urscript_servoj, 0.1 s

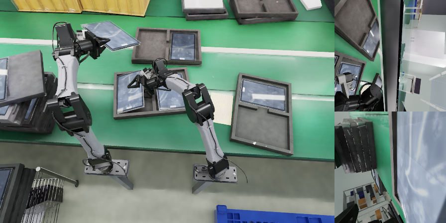R joints 34 134 104 -20 -56 46, 385 164 96, -15 89 -43, 4 -43 -90, 91. L joints 18 102 101 -31 55 -65, 487 271 328, 71 -63 -33, 28 -18 94, 9. Camera -195 -30 963, 47 2 -88, 6 -100 1
servoj([0.5872, 2.3454, 1.8213, -0.3550, -0.9719, 0.8075]) # right
rq_move(2) # right
servoj([0.3061, 1.7809, 1.7589, -0.5438, 0.9512, -1.1388]) # left
rq_move(231) # left

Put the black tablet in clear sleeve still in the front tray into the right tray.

servoj([0.5938, 2.3602, 1.8159, -0.3412, -0.9437, 0.7979]) # right
rq_move(47) # right
rq_move(255) # left
